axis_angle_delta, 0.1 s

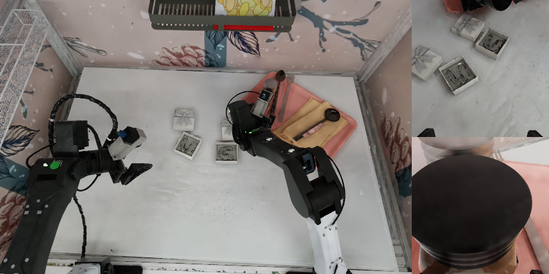R 553 -163 48, 77 -45 -44, -49 -87 3, 71. L 299 199 214, 40 -70 -60, -86 -51 2, 71. Camera 34 15 882, 44 2 -90, 3 -100 -1

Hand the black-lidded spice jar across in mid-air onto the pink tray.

right position: -3.1 1.7 5.1; rotation: 0.34 -0.42 0.84 1.5; gripper: 7.2
left position: 0.0 0.0 0.0; rotation: -0.01 1.00 0.02 0.1; gripper: 7.2
